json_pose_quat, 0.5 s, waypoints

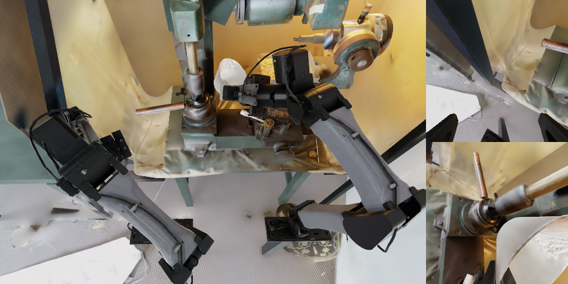R 291 -20 349, 54 67 -51, 73 -8 68, 6. L 138 334 322, 61 33 -72, 47 -88 0, 92. Camera -155 38 823, 53 1 -85, -1 -100 -2
{"right": {"position": [0.291, -0.020, 0.349], "rotation": [0.005, 0.543, 0.680, 0.493], "gripper": 0.006}, "left": {"position": [0.138, 0.334, 0.322], "rotation": [0.094, -0.898, -0.226, -0.365], "gripper": 0.092}}

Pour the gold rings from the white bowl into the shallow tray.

{"right": {"position": [0.282, -0.020, 0.383], "rotation": [0.015, 0.519, 0.664, 0.538], "gripper": 0.005}, "left": {"rotation": [0.095, -0.898, -0.226, -0.365]}}
